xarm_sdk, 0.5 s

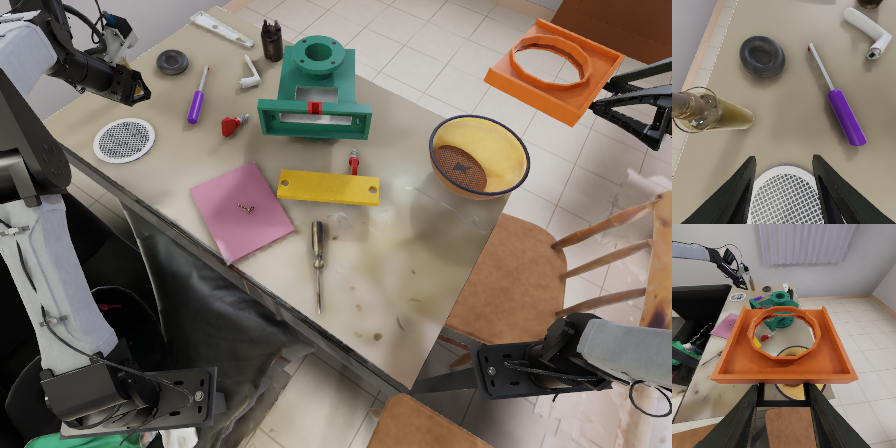R 274 -322 322, 64 61 -47, 70 -71 2, 52. L 594 403 71, 53 -22 -82, -43 -90 -3, 59. Camera -26 46 605, 46 -7 -89, -8 -100 4
right.set_servo_cartesian([274.0, -322.1, 322.4, 177.9, -62.1, 46.3])
right.set_gripper_position(478)
left.set_servo_cartesian([594.1, 403.2, 70.9, -177.7, -34.8, -26.8])
left.set_gripper_position(541)

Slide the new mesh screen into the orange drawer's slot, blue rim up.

right.set_servo_cartesian([273.8, -321.9, 322.4, 178.1, -62.1, 46.2])
right.set_gripper_position(108)
left.set_servo_cartesian([584.5, 410.6, 54.0, -179.8, -32.8, -24.5])
left.set_gripper_position(552)
